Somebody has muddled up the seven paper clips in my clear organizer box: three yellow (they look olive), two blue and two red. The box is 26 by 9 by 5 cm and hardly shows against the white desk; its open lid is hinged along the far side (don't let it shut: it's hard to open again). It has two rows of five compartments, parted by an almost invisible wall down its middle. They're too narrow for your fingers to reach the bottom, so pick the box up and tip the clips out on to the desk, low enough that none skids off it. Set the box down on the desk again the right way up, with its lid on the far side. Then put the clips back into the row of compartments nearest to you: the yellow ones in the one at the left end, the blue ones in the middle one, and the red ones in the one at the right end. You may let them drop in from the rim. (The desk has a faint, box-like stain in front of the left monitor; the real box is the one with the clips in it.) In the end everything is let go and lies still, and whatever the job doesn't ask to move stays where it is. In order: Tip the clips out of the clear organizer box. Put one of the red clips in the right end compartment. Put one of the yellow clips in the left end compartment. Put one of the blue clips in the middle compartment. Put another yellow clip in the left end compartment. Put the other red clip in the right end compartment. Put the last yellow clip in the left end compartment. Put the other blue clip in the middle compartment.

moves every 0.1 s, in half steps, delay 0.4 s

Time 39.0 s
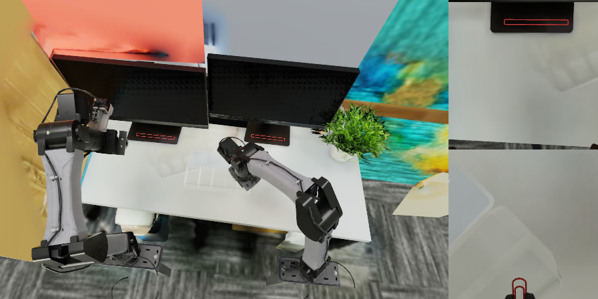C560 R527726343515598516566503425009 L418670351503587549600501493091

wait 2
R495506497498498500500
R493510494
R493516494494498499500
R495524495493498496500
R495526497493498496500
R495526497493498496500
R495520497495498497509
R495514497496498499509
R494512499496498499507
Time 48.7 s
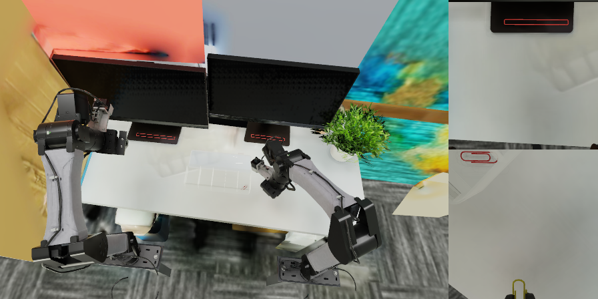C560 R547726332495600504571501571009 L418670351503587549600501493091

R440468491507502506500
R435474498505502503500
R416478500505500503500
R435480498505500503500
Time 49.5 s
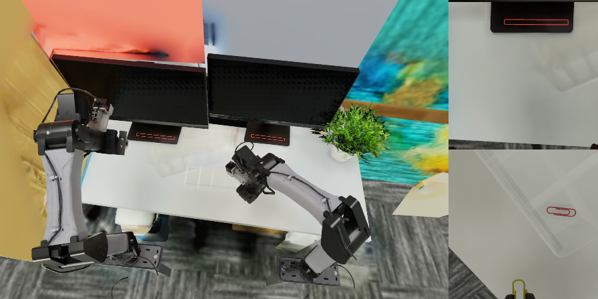C560 R525723328490599507565501576009 L418670351503587549600501493091

R435480509507498504500
R430478514509500506500
R411476516509496506500
R435480507507498504500
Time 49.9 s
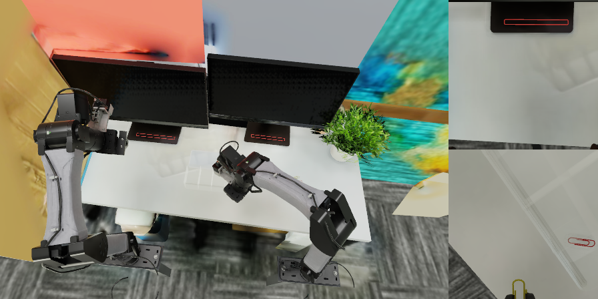C560 R514723329489599507562501578009 L418670351503587549600501493091

R438482505508498502500
R435482507506498501500
R416480511507496504500
R442484504
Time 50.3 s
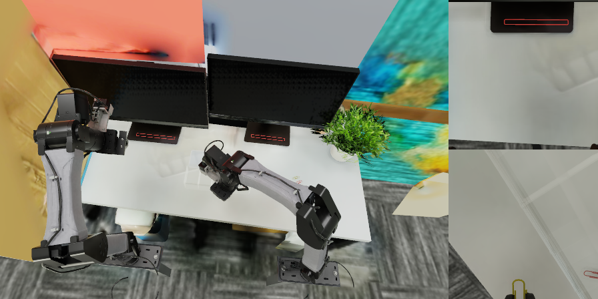C560 R502723331485599509559501581009 L418670351503587549600501493091

R450490512504498499500
R450492524504498499500
R437494538506496501500
R456496523504496499500
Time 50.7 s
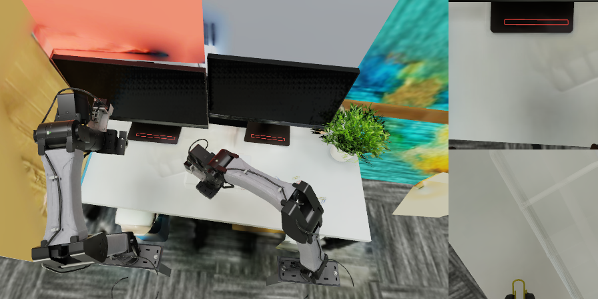C560 R490723333482598510555501583009 L418670351503587549600501493091

R475498519503494497500
R486496519503494497500
R484494525504494499500
R489498524504494499500
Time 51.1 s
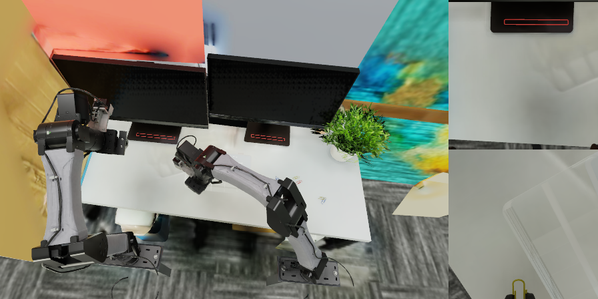C560 R480724339480597512555501584009 L418670351503587549600501493091

R494498519502494498500
R498494520
R500490520
R500490520
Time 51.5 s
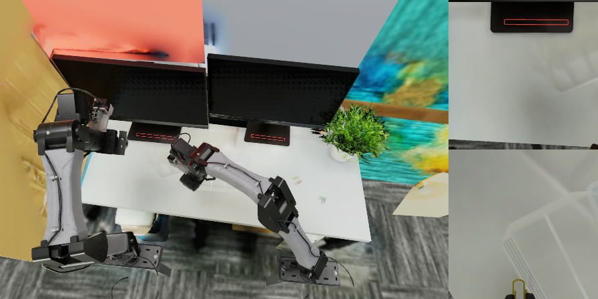C560 R477726342480597512552500585009 L418670351503587549600501493091

R499492516
R499494516
R502492511
R505490505
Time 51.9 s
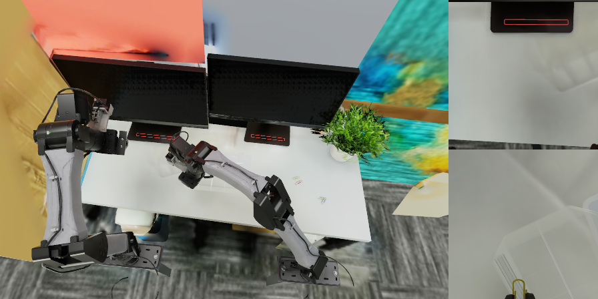C560 R475727345480597512551500586009 L418670351503587549600501493091

R506486501
R506486501
R504486501
R504486501
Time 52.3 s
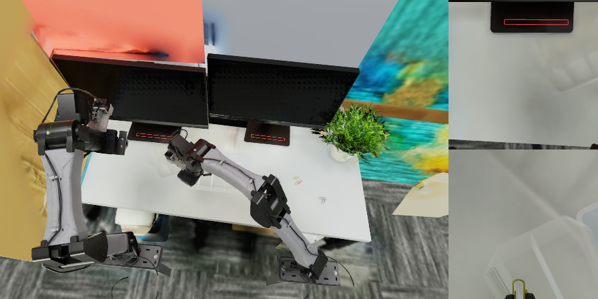C560 R475728347480597512551500586009 L418670351503587549600501493091

R504488501
R504492501
R502496500
R500496500
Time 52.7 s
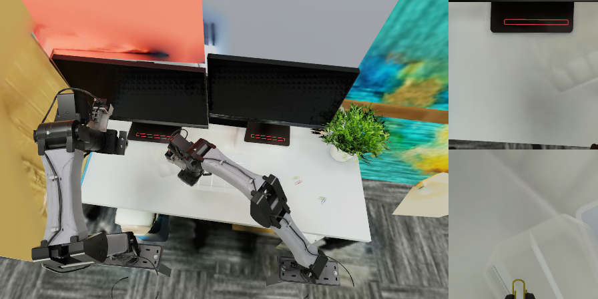C560 R475728347480597512551499586009 L418670351503587549600501493091

R498496500
hold
hold
hold
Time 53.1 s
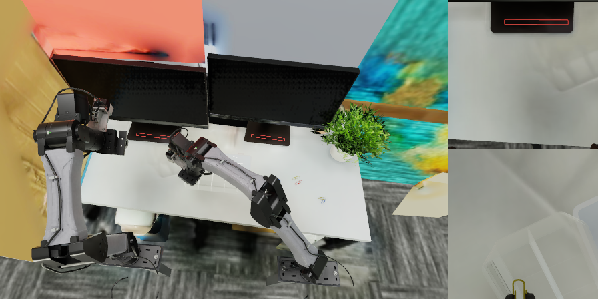C560 R475727347481597512551499586009 L418670351503587549600501493091

R496510499500498500500
R492520500500496498500
R492524500
R494526501498498498500
R494518501500498498509
R494510501500498500509
R492504500502500500507
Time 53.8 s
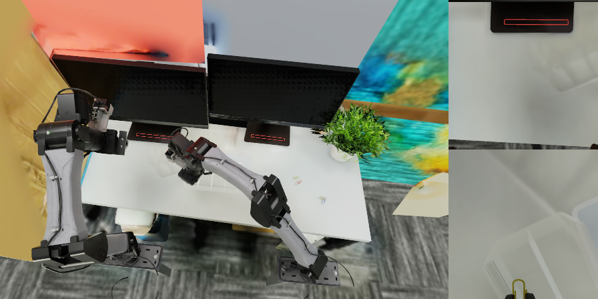C560 R475728347481598511550499587009 L418670351503587549600501493091

R491502502
R492504500
R494506501
R496488501503500503500
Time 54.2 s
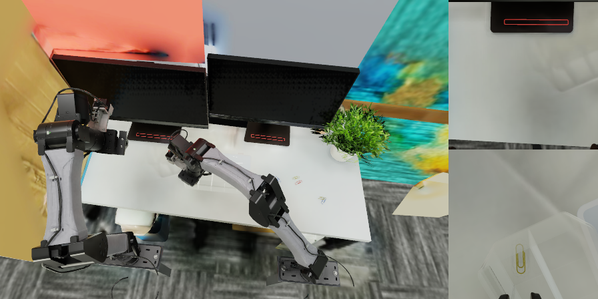C560 R475730347482598511550500587017 L418670351503587549600501493091

R498468502505500505500
R510452502505502505500
R523436505505502505500
R550434507503504503500
